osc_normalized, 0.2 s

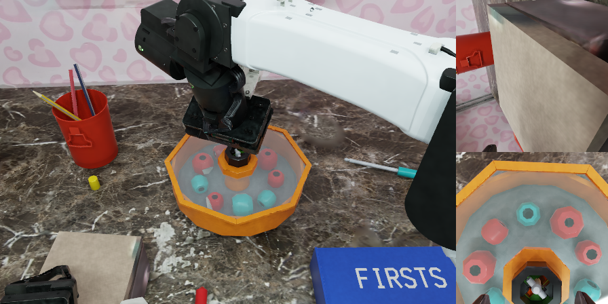R 371 -18 152, 39 -17 -91, -43 -90 -1, 59. L 167 201 96, 84 9 -53, -54 1 -84, 55. Camera -56 19 543, 71 -4 -70, -6 -100 0

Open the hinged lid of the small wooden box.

[0.000, 0.000, 0.000, 0.000, 0.000, 0.000, -0.20, 0.023, -0.020, 0.087, 0.002, 0.016, -0.025, -0.16]
